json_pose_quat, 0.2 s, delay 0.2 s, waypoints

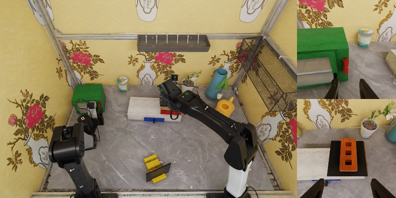R 438 -61 238, 75 -7 -66, -9 -100 1, 74. L 451 358 108, 98 -4 -21, -4 -100 0, 31. Camera -130 61 894, 65 0 -76, 0 -100 0
{"right": {"position": [0.438, -0.061, 0.238], "rotation": [0.023, 0.909, -0.039, 0.413], "gripper": 0.074}, "left": {"position": [0.451, 0.358, 0.108], "rotation": [0.012, 0.779, -0.017, 0.627], "gripper": 0.031}}

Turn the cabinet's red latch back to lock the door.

{"right": {"rotation": [0.024, 0.913, -0.039, 0.406]}, "left": {"position": [0.473, 0.360, 0.104], "rotation": [0.012, 0.778, -0.017, 0.628], "gripper": 0.030}}
